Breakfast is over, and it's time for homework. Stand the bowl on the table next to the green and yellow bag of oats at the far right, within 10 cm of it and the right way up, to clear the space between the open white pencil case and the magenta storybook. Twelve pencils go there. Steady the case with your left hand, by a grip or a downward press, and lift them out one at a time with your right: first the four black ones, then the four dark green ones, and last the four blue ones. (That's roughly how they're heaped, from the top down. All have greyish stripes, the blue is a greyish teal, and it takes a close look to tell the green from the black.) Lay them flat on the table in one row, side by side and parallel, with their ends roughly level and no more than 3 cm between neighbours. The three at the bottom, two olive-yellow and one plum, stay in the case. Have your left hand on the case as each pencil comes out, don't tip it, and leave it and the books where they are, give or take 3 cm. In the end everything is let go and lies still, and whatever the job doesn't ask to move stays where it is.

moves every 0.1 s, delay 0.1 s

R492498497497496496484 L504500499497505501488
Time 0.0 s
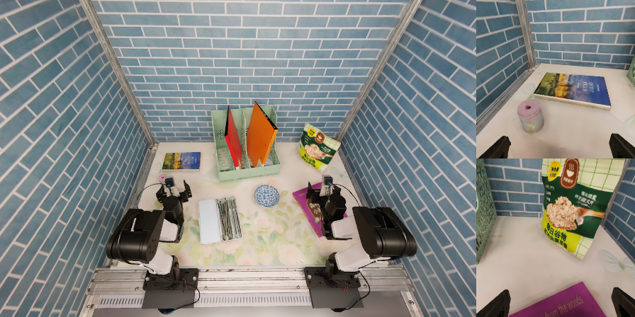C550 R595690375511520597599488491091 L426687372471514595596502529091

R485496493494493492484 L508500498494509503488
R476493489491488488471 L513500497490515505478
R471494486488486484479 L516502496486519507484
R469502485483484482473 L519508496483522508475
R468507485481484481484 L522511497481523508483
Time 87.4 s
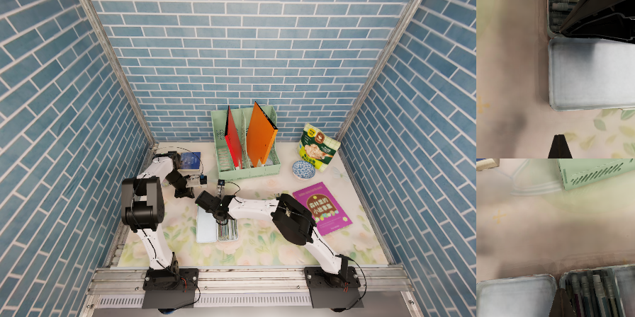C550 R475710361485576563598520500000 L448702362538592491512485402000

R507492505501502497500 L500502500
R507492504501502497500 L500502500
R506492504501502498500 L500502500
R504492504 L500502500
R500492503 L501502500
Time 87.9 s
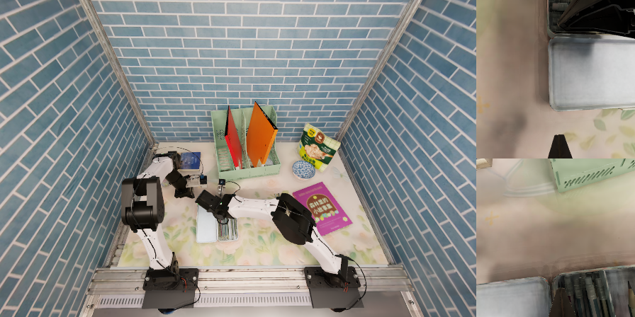C550 R477710362489577563599516498000 L448702362538592491512485402000

R498492502 L501502500
R498493501 L500502500
R498495500 L500502500
R498496500
R498496500
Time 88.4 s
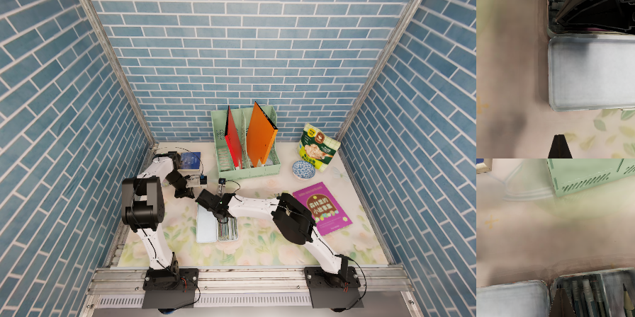C550 R477710362489577563599516498000 L448703362538592490512485402000

R498496500
R498496500
R498496500
R498496500
R498497500
R498497500
R498497500
R498497500
R500500501
R501504503
R501505502500500500500
R503509502
R505512501499500497500
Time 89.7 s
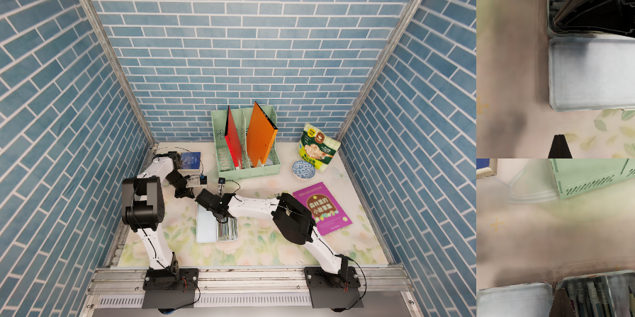C550 R476709363487576564598518498000 L448703362538592490512485402000

R505515501499501497500
R506518501498501496500
R506521501498500496500
R506521501498500496500
R506521500498500496500
R506521500498500495500
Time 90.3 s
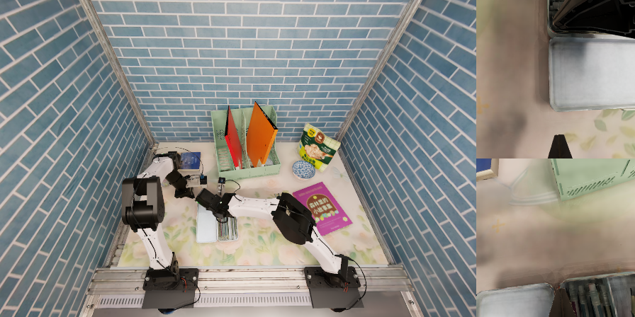C550 R476709363487575565598519498000 L448703362538592491512485402000

R507521499498500495500
R507521499498500495500
R507521499498500495500
R506520499498500495500
R506517499498500496500
R505513498498500497500
R504508498
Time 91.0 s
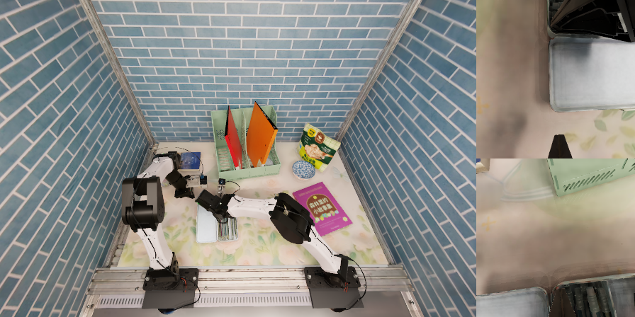C550 R477714364490576564599515497000 L448703362538592491512485402000

R501501498
R499498498
R499498499
R499498499
R499498499
R499498499
R499498499
R499498499
R499498499
R499498499
R499498499500500500514
R499498499500500500508
R499498500500500500505
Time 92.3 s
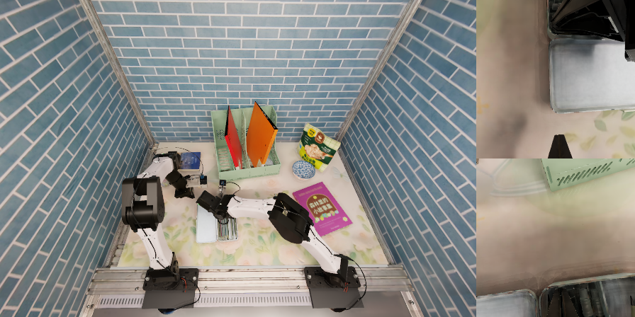C550 R478714364491577563599514497009 L448703362538592491512485402000

hold
hold
R499498501
R499498501
R499498501
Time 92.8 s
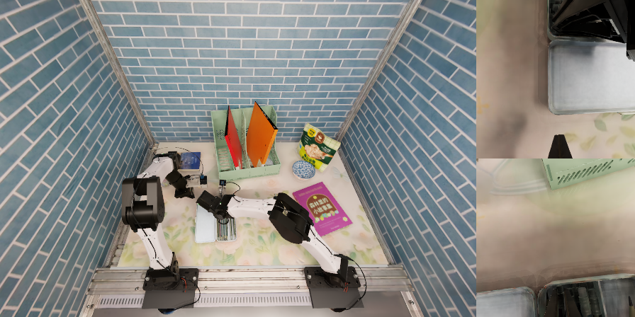C550 R478714363491577563599514497006 L448703362538592491512485402000

R500498501
R500498501
R499499502
R499499501
R499498501
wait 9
R500500501500500501505
R500500500500500501505
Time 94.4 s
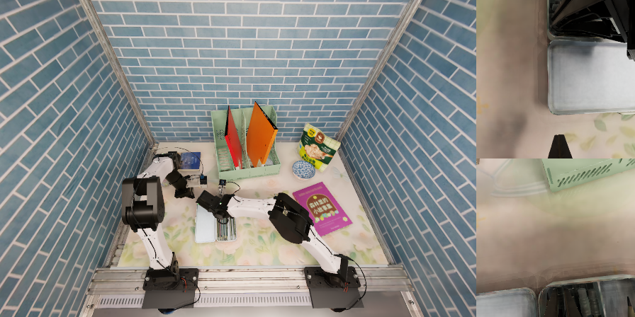C550 R478714364491577563599514497007 L448703362538592490512485402000

hold
hold
hold
hold
hold
hold
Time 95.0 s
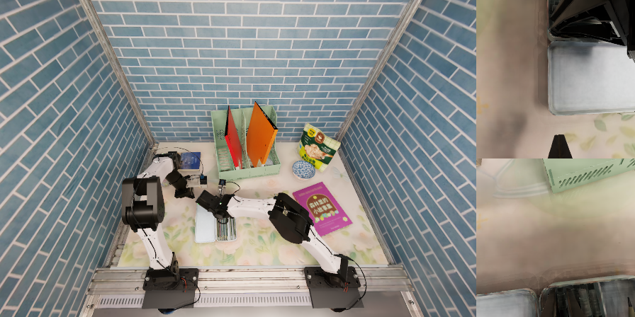C550 R477714364491577564599515497010 L448703362538592490512485402000

R501501499
hold
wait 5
R500496500
R499491500500500501500
R498489500499496503490
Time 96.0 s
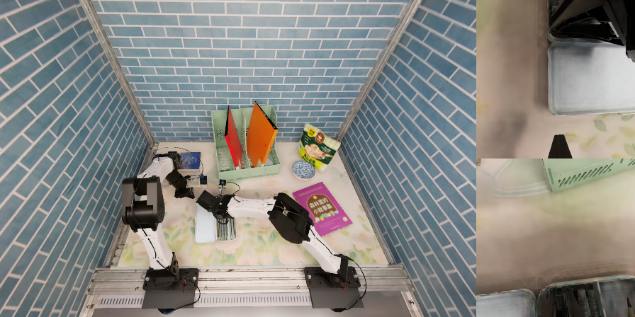C550 R477714363491577563599515497006 L448703362538592490512485402000

R496487500499493505490
R494487500497487507500
R492487503496483508500
R489489505496480509500
R487490504496478510500
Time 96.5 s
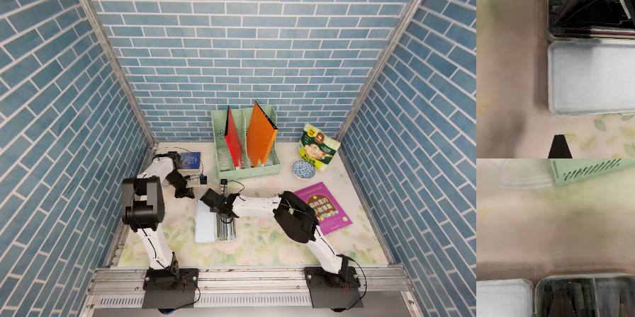C550 R478713363480580557598520507000 L448703362538592490512485402000

R486491502497483508500
R486490500499488506500
R487489500501492505500
R490489500502495504500
R492489501502496503500
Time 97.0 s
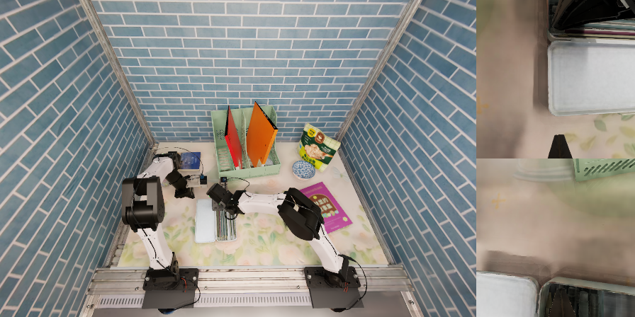C550 R477713363469581550595525518000 L448703362538592490512485402000

R493489502502497502500
R495490502502498502500
R495492502
R496494502
R498497502
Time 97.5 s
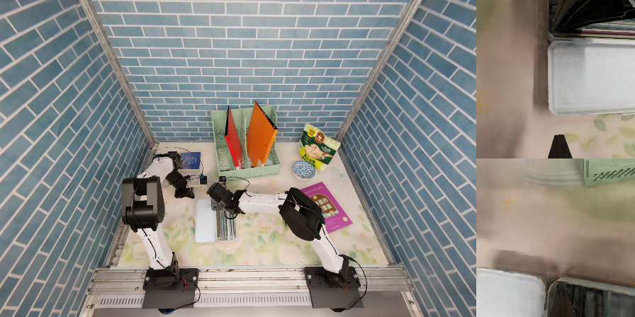C550 R476711363467579551594526521000 L448703362538592490512485402000

R498498501
R498498501
R499498501
R499499501
hold
hold
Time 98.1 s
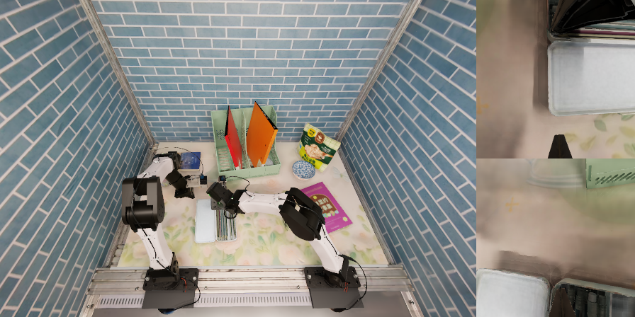C550 R475711363466579551594527521000 L448703362538592490512485402000

R500503501
R501507500
R501508500
R501511500499500499500
R502515499498500497500
R503517498498500497500
R503519498498500497500
